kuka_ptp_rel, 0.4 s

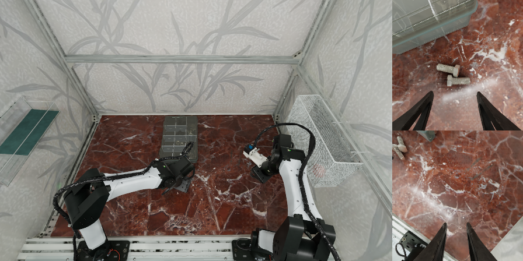R joints -12 74 64 -66 -17 -49, 259 -310 153, 28 24 -93, 62 -78 -1, 32. L joints -53 103 67 -34 -14 -28, 270 13 51, 38 -13 -91, -37 -93 -3, 72. Camera -118 -62 888, 64 0 -77, 0 -100 0

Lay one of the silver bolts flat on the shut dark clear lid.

R: GRIP(32.6)
L: PTP_REL {A1 0.08, A2 -0.05, A3 -0.09, A4 0.03, A5 0.15, A6 0.06}
L: GRIP(71.7)
